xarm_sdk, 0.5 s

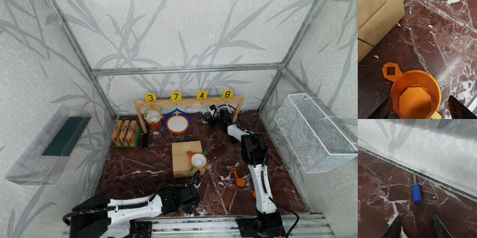R 663 -162 34, 75 43 -51, 49 -87 -1, 37. L 129 19 51, 32 -38 -87, -71 -70 5, 73. Camera -54 50 869, 65 1 -76, -2 -100 -3
right.set_servo_cartesian([663.0, -162.4, 34.5, -179.3, -59.6, 28.8])
right.set_gripper_position(343)
left.set_servo_cartesian([129.2, 19.2, 50.7, 176.8, -29.4, -43.7])
left.set_gripper_position(681)

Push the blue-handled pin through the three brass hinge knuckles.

right.set_servo_cartesian([662.9, -162.4, 34.4, -179.3, -59.6, 28.8])
right.set_gripper_position(339)
left.set_servo_cartesian([129.6, 25.9, 39.4, 177.6, -27.7, -44.0])
left.set_gripper_position(690)
